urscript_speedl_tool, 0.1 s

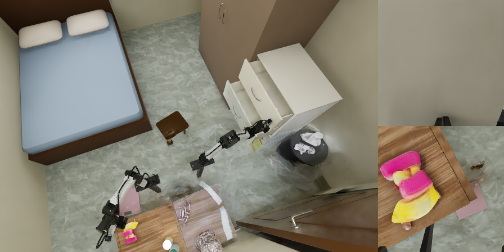R -470 1418 -91, -8 93 -37, -99 -3 14, 94. L 695 1497 679, 89 9 45, 46 0 -89, 0. Camera 1778, 0 92 40, 100 0 0

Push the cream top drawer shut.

speedl(in_tool([0.079, -0.105, 0.164, 0.19, -0.42, -0.60]), a=5) # right
rq_move(0) # right
speedl(in_tool([0.003, 0.023, 0.184, -0.06, 0.05, -0.01]), a=5) # left
rq_move(255) # left
